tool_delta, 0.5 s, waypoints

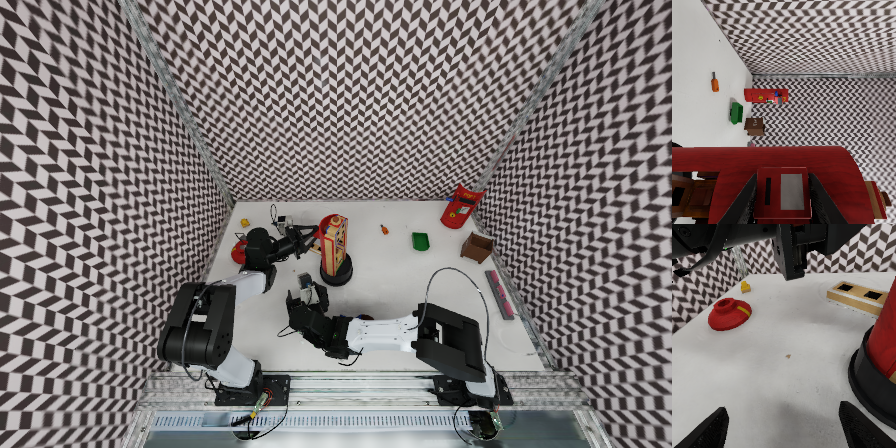R -112 695 297, -41 36 84, 91 12 39, 79. L -71 590 444, 85 2 53, 1 -100 1, 33. Camera 797, -1 78 63, 100 1 0

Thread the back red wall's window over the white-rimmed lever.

R500500500500499501501 L500499499498499502467
